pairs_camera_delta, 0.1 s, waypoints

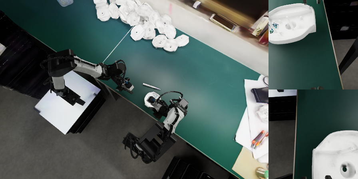R 108 107 908, -58 -16 80, 59 -76 28, 20. L -21 19 949, 67 68 31, -64 73 -23, 3. Camera 970, -1 -29 -96

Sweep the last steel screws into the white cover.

R: position x=+27 y=-2 z=-32 rotation rx=+0.8 ry=+0.1 rz=-0.9 grip=-1 | L: position x=+0 y=+0 z=+0 rotation rx=-0.1 ry=-0.1 rz=-0.2 grip=-1
